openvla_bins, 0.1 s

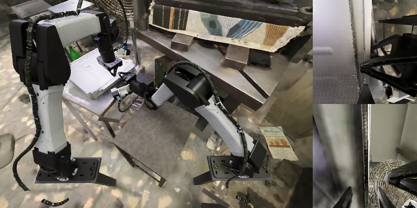R -183 -142 711, -76 -53 37, -1 -57 -82, 41. L -207 -145 667, -1 57 82, 77 53 -36, 0. Camera 561, 1 -56 -83

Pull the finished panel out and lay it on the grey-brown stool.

128 128 128 128 128 128 95 128 129 129 128 128 128 1
